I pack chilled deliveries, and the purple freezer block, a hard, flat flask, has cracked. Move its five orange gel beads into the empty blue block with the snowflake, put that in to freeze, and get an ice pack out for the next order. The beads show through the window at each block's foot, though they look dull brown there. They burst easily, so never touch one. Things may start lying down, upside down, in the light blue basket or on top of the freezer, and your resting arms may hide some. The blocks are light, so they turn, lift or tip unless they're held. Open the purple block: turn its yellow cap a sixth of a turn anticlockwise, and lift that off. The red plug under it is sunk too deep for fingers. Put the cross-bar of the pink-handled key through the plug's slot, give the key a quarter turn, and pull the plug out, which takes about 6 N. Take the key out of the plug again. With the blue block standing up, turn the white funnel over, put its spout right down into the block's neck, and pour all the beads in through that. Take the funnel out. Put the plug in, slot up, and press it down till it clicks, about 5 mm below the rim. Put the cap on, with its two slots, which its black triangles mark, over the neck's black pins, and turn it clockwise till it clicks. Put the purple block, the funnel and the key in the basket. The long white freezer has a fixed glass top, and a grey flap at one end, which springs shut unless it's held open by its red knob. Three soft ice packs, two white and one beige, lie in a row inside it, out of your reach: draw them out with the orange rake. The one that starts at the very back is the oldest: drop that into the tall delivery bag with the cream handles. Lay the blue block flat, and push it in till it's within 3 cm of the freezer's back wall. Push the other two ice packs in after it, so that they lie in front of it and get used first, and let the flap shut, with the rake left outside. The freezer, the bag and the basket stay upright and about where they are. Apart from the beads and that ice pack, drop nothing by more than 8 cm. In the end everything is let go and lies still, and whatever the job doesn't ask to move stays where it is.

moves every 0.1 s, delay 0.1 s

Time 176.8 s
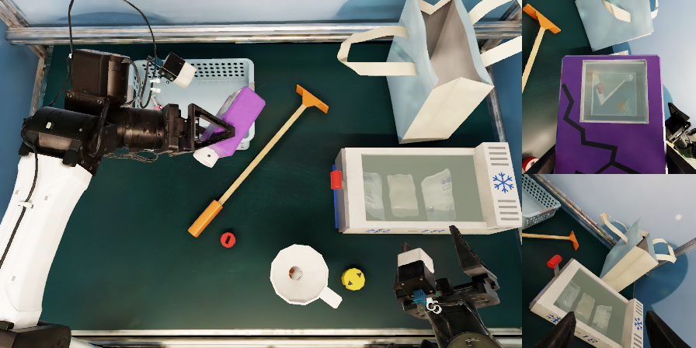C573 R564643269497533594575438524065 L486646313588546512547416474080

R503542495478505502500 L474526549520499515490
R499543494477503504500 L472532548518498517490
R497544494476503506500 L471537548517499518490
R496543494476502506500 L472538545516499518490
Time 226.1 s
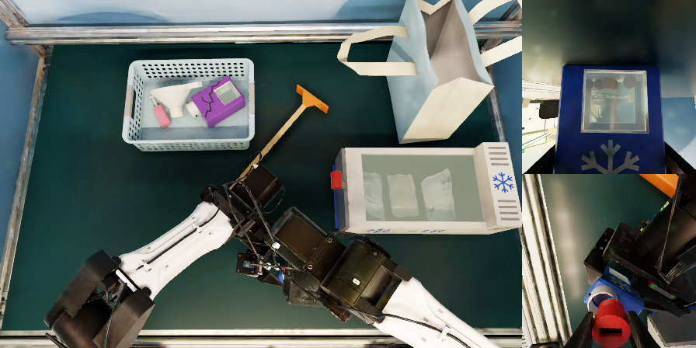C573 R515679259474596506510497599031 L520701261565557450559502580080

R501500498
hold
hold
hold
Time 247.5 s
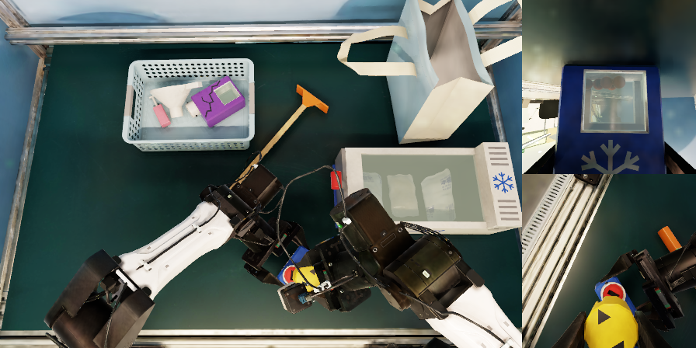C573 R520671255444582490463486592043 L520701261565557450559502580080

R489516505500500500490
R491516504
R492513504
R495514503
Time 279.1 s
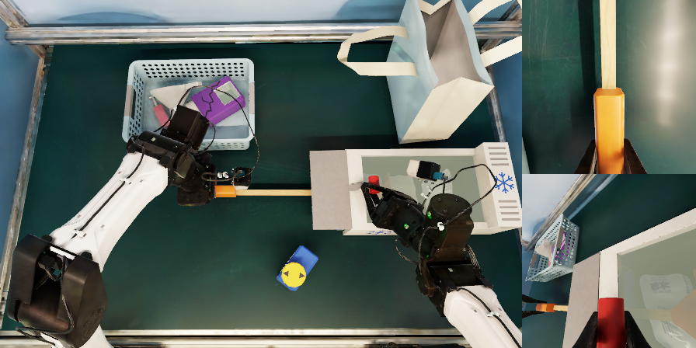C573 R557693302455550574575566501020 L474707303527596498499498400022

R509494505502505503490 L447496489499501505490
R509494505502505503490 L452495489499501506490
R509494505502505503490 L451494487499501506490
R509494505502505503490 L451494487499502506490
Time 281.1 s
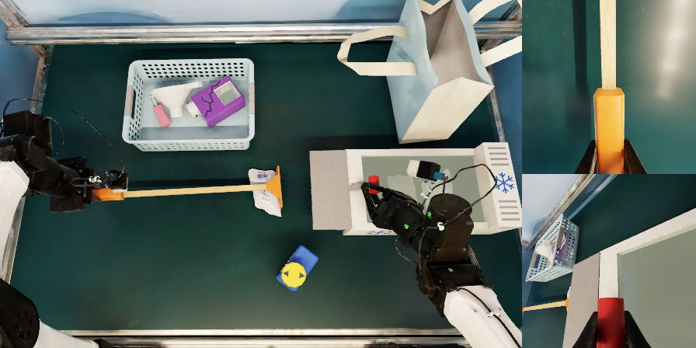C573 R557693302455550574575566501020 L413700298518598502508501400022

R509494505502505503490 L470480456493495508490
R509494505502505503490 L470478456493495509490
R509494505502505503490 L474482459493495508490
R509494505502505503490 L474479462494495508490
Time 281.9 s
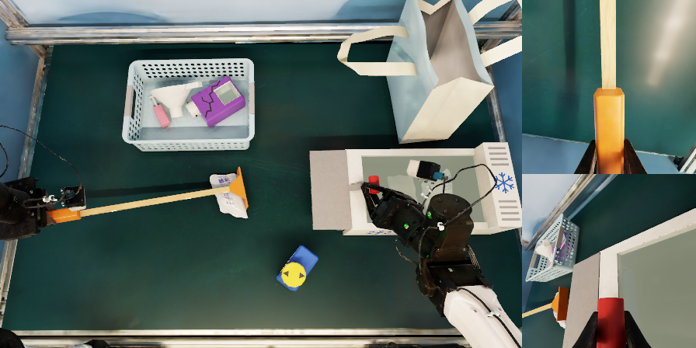C573 R557693302455550574575566501020 L396689285507600501522500403022

R509494505502505503490 L494490485497500505490
R509494505502505503490 L497494491497500504490
R509494505502505503490 L497497494498500504490
R509494505502505503490 L498498495498500502490
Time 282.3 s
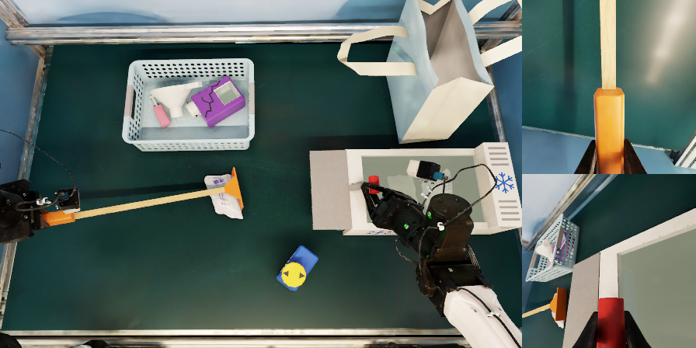C573 R557693302455550574575566501020 L395688284506600501523500403022

R509494505502505503490 L499499496499501500490
R509494505502505503490 L500501498499501499490
R509494505502505503490 L502502500499502497490
R509494505502505503490 L502502499499502497490
R509494505502505503490 L502502498499502498490
R509494505502505503490 L502501495
R509494505502505503490 L502500495
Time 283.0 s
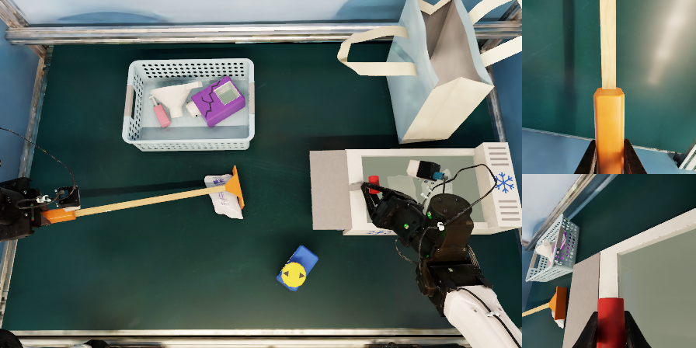C573 R557693302455550574575566501020 L395689285507600502523501403022

R509494505502505503490 L502500494
R509494505502505503490 L502500494
R509494505502505503490 L502500494
R509494505502505503490 L502500494
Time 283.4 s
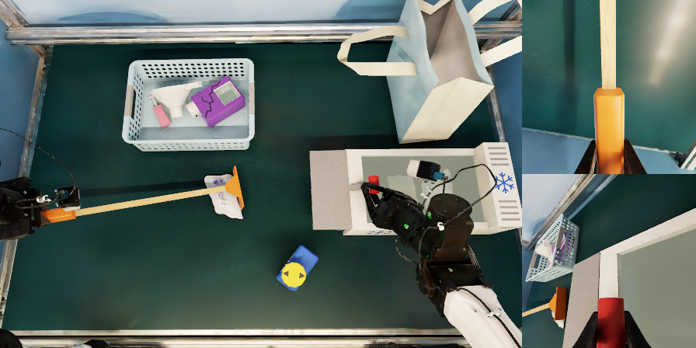C573 R557693302455550574575566501020 L395689285507600502522501402022

R509494506502505503490 L502500494
R509494505502505503490 L502500494
R509494505502505503490 L501500495
R509494505502505503490 L501500496
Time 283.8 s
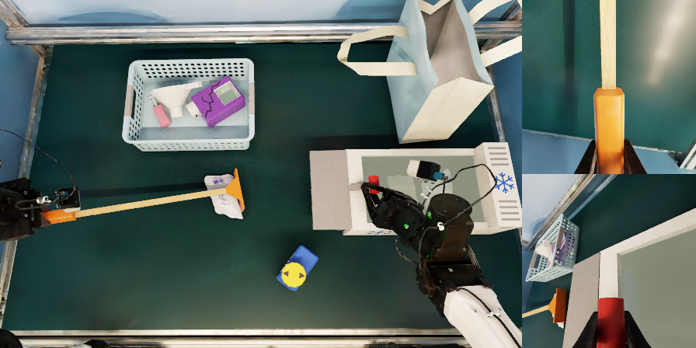C573 R557693302455550574575566501020 L395689284507600501521500402022

R509494505502505503490 L501500497
R509494505502505503490 L501500498
R509494505502505503490
R509494505502505503490
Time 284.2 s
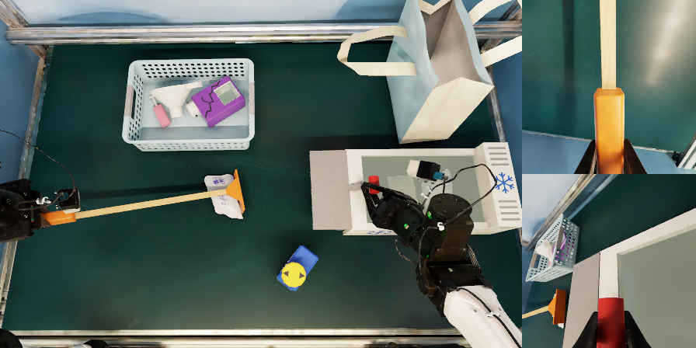C573 R557693302455550574575566501020 L395689284508600501521499402022

R509494505502505503490
R509494505502505503490
R509494505502505503490
R509494505502505503490 L509506507501502498490
R509494505502505503490 L517514513502504496490
R509494505502505503490 L526521521502506494490
R509494505502505503490 L532525528502507493490
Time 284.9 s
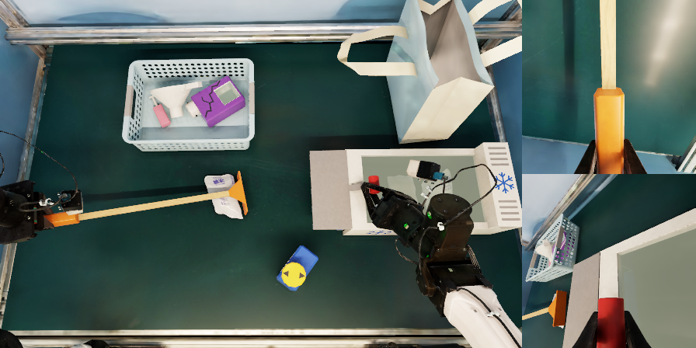C573 R557693302455550574575566501020 L397690284510599500520498402022

R509494505502505503490 L533526532502507492490
R509494505502505503490 L532527535502506491490
R509494505502505503490 L531525537503506492490
R509494505502505503490 L531521538504506492490
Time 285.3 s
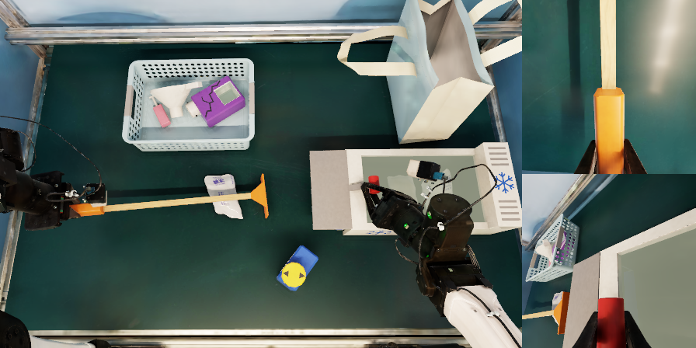C573 R557693302455550574575566501020 L407696291517598500511498401022

R509494505502505503490 L532518540505506493490
R509494505502505503490 L533516542505505493490
R509494505502505503490 L529515538504504494490
R509494505502505503490 L534513534503502495490
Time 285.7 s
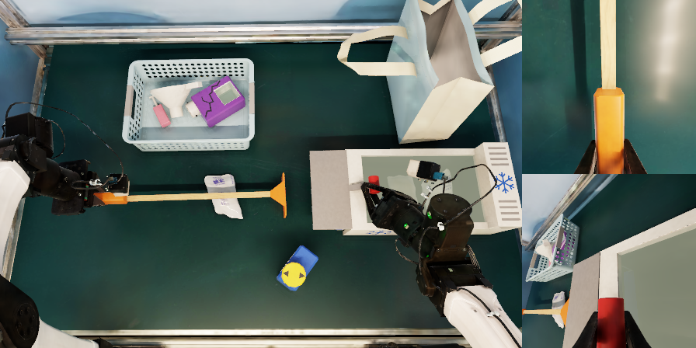C573 R557693302455550574575566501020 L417702299524597499503499400022

R509494505502505503490 L538511530503501495490
R509494505502505503490 L534508525502500496490
R509494505502505503490 L537508518501499496490
R509494505502505503490 L538509512500498496490
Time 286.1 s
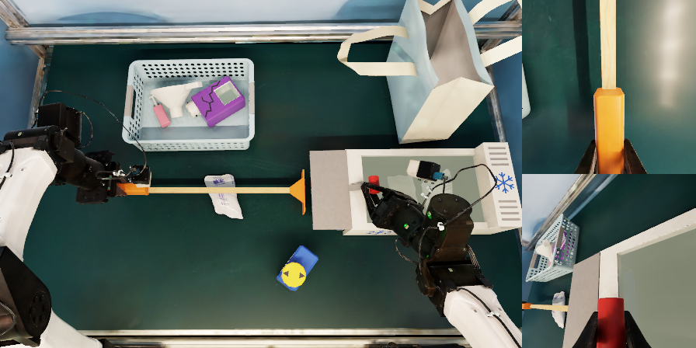C573 R557693302455550574575566501020 L427704304527596499499499400022

R509494505502505503490 L541507509501498497490
R509494505502505503490 L544506508501498496490
R509494505502505503490 L543505506501498496490
R509494505502505503490 L542503507502497496490
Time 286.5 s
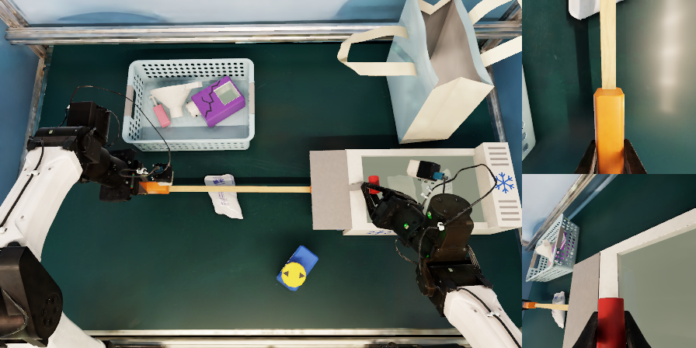C573 R557693302455550574575566501020 L439705304529596498499499400022

R509494505502505503490 L544502504502497496490
R509494505502505503490 L547501501503497496490
R509494505502505503490 L538499502503497497490
R509494505502505503490 L537497503504497497490
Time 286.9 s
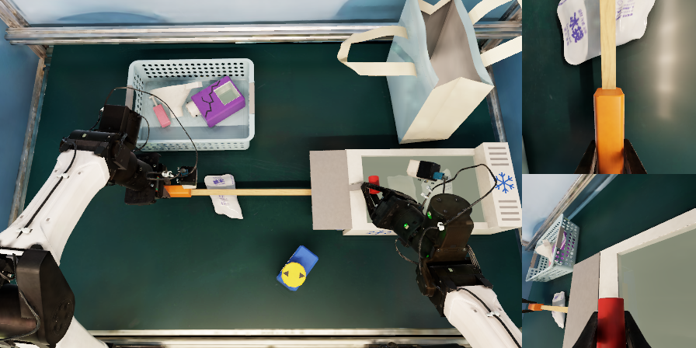C573 R557693302455550574575566501020 L451707302530595496499497400022

R509494505502505503490 L535496505504497497490
R509494505502505503490 L534498504503497496490
R509494505502505503490 L527498505503498497490
R509494505502505503490 L524498505503499496490
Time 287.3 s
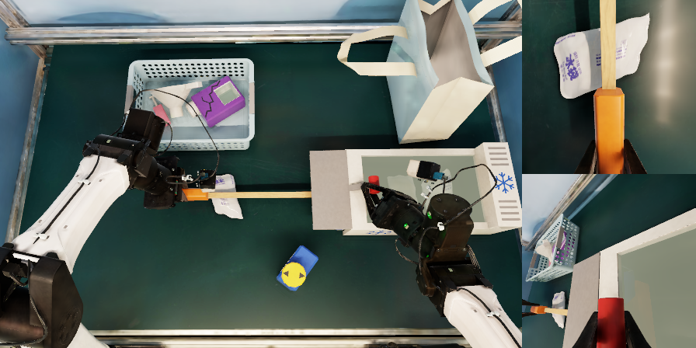C573 R557693302455550574575566501020 L460707301531595496499496400022

R509494505502505503490 L522498506503499496490
R509494505502505503490 L522498506503500496490
R509494505502505503490 L522498505503500496490
R509494505502505503490 L520498506503500496490
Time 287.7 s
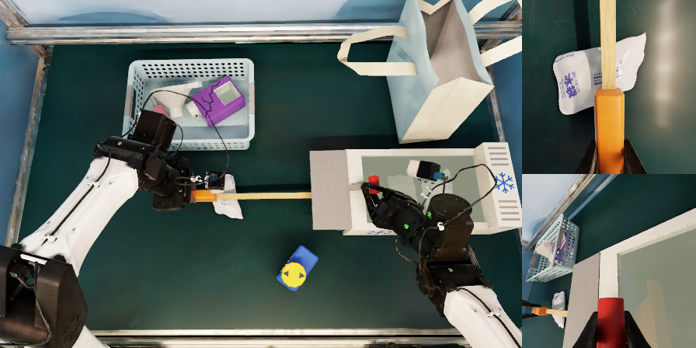C573 R557693302455550574575566501020 L465707300532595496500496400022

R509494505502505503490 L518499507503500497490
R509494505502505503490 L518499508503500497490
R509494505502505503490 L518499509503499496490
R509494506502505503490 L518499511504499496490
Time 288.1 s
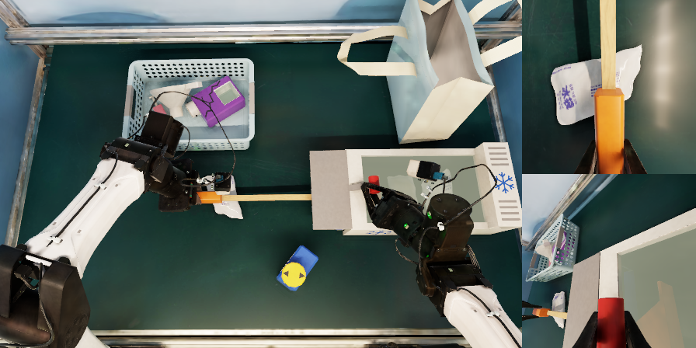C573 R557693302455550574575566501020 L468707299532595496499496400022

R509494505502505503490 L515499512504499496490
R509494505502505503490 L513499511504499497490
R509494505502505503490 L511500510503500497490
R509494505502505503490 L511500510503500497490
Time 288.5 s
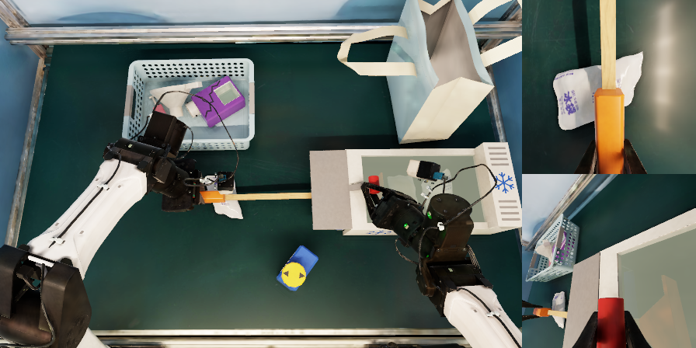C573 R557693302455550574575566501020 L469707300533594497500496400022

R509494505502505503490 L511500510503500497490
R509494505502505503490 L511500510503500497490
R509494505502505503490 L509500509503500498490
R509494505502505503490 L507500508502500498490
R509494505502505503490 L504500507
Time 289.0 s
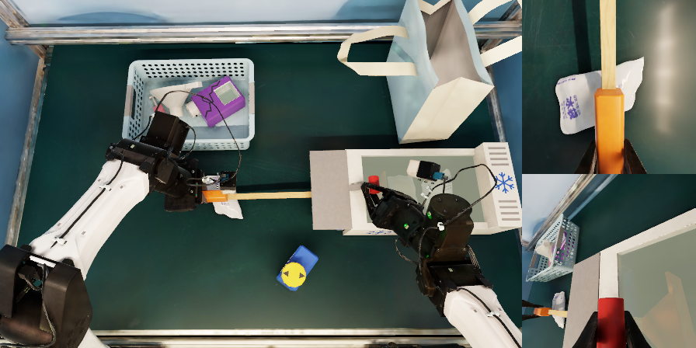C573 R557693302455550574575566501020 L470707300534594497500497400022

R509494505502505503490 L503500505
R509494505502505503490 L502499503
R509494505502505503490 L501499502
R509494505502505503490 L501499501
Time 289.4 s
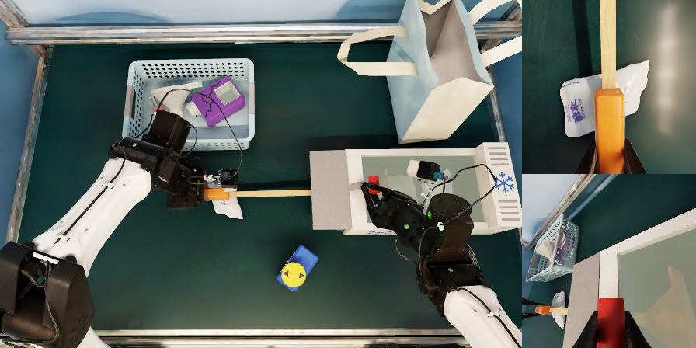C573 R557693302455550574575566501020 L471707301535594498500498400022

R509494505502505503490 L501499501
R509494505502505503490 L501499501
R509494505502505503490 L501499501
R509494505502505503490 L501499501
R509494505502505503490 L501499501
R509494505502505503490
R509494505502505503490 L501499501
R509494506502505503490 L501499501
R509494505502505503490 L501499501
R509494505502505503490
R509494505502505503490 L502499500
R509494505502505503490 L502499500
R509494505502505503490 L504499502501500501490
R509494505502505503490 L506498504502500502490
R509494505502505503490 L516498504
R509494505502505503490 L524498502
R509494505502505503490 L529500499
R509494505502505503490 L529501499
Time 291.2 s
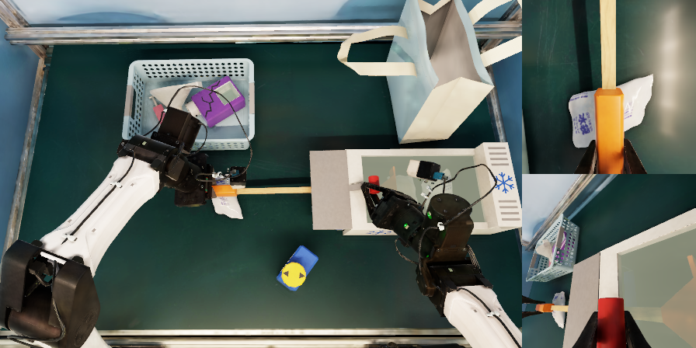C573 R557693302455550574575566501020 L477706303535594500500500400022

R509494505502505503490 L526502499
R509494505502505503490 L523502499
R509494505502505503490 L516502499499499503490
R509494506502505503490 L512503499499499503490
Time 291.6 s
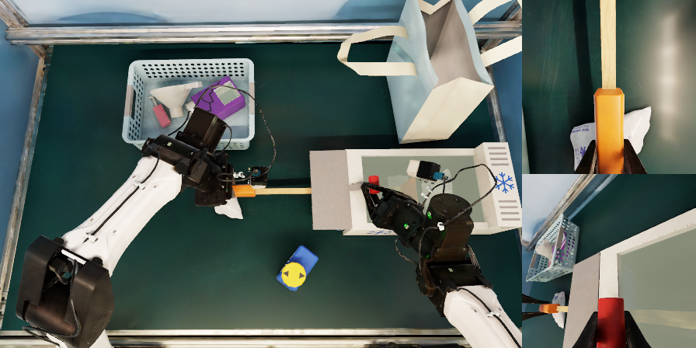C573 R557693302455550574575566501020 L487705303536593499500499400022

R509494505502505503490 L509504498499499503490
R509494505502505503490 L507504496499499504490
R509494506502505503490 L506504496499500504490
R509494505502505503490 L504504497500500504490
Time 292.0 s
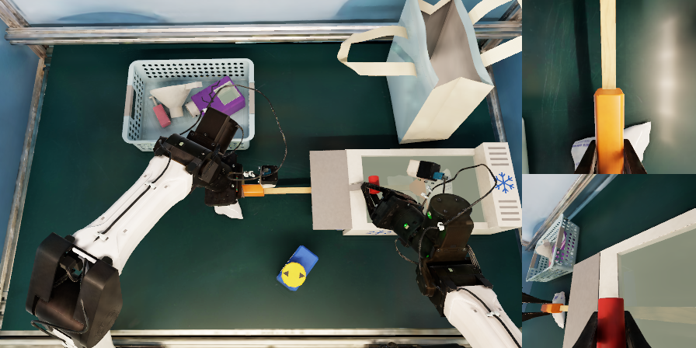C573 R557693302455550574575566501020 L491705303536593499500499400022

R509494505502505503490 L503504497500500504490
R509494506502505503490 L503504497500500505490
R509494505502505503490 L504504498500500505490
R509494505502505503490 L501505498500500505490
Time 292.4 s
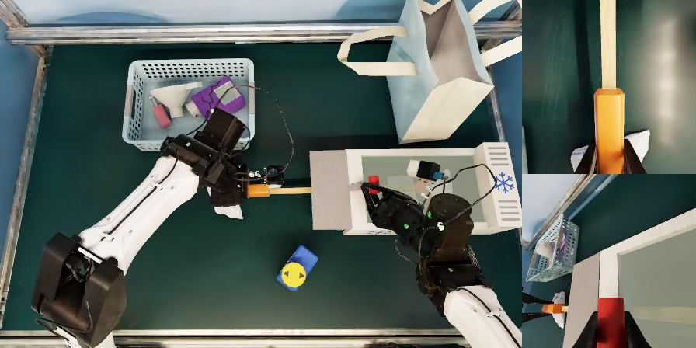C573 R557693302455550574575566501020 L494705303536593499501499400022

R509494505502505503490 L497505497500500505490
R509494505502505503490 L494505497500500505490
R509494505502505503490 L494505497500500505490
R509494505502505503490 L494505497500500505490
R509494505502505503490 L494505497500500505490
R509494505502505503490 L493505498500500505490
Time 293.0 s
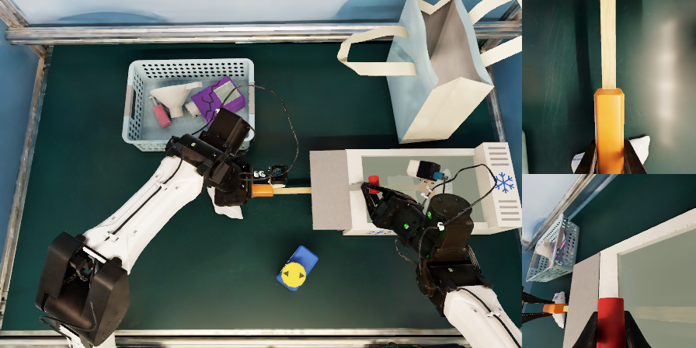C573 R557693302455550574575566501020 L496705303536593499501499400022

R509494505502505503490 L493505498500500505490
R509494505502505503490 L492505499500500505490
R509494506502505503490 L493504499500500504490
R509494505502505503490 L494504498500500503490
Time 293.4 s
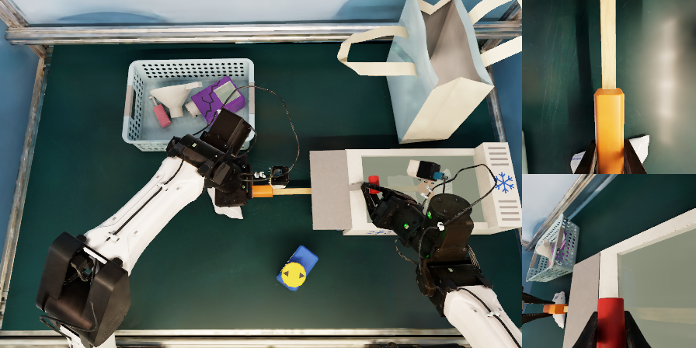C573 R557693302455550574575566501020 L495705303535594499501499400022

R509494505502505503490 L496503499
R509494505502505503490 L497503498
R509494505502505503490 L498502498
R509494505502505503490 L499502498
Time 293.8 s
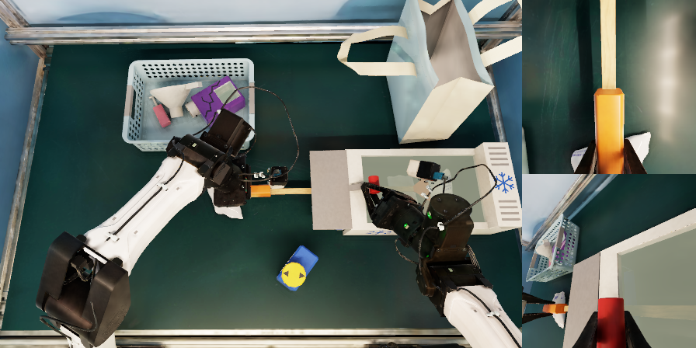C573 R557693302455550574575566501020 L494706303533594500501499400022

R509494505502505503490 L499502498
R509494505502505503490 L499502498
R509494505502505503490 L499502498
R509494505502505503490 L499501498
R509494505502505503490
R509494505502505503490
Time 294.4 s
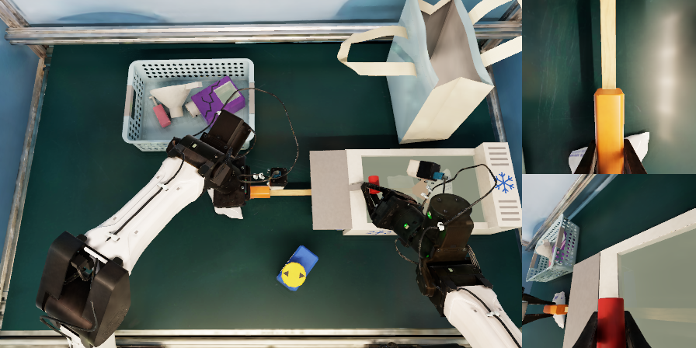C573 R557693302455550574575566501020 L494706302532595499501499400022

R509494505502505503490
R509494505502505503490
R509494505502505503490 L499499499499500502490
R509494505502505503490 L499500497498500504490
R509494505502505503490 L499500498498500506490
R509494505502505503490 L502499501499500507490
R509494505502505503490 L503498503500500507490
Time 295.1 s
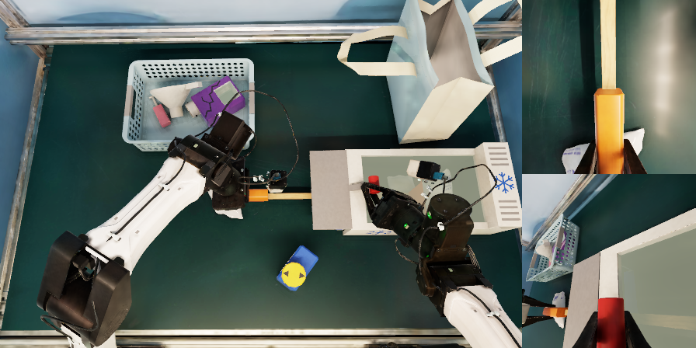C573 R557693302455550574575566501020 L493707301530595497500497400022

R509494505502505503490 L502499503501500507490
R509494505502505503490 L500501503501499506490
R509494505502505503490 L500502504501499504490
R509494505502505503490 L492503502500499504490
